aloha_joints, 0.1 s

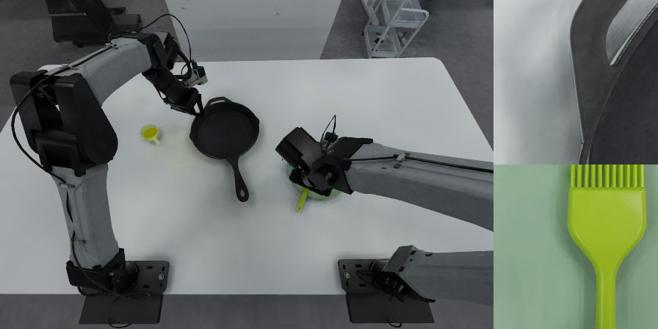R joints 42 92 49 -39 20 68, 245 -162 32, 32 -16 -93, -46 -89 -1, 39. L joints -9 138 119 -66 20 19, 468 173 44, 1 -36 -93, -48 -82 31, 40. Camera 49 4 563, 41 2 -91, -1 -100 -2
[-0.159, 2.407, 2.069, -1.160, 0.357, 0.325, 0.44, 0.738, 1.603, 0.854, -0.681, 0.340, 1.192, 0.42]

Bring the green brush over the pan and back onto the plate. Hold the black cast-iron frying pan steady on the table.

[-0.167, 2.412, 2.022, -1.121, 0.351, 0.306, 0.43, 0.720, 1.620, 0.826, -0.654, 0.334, 1.174, 0.42]
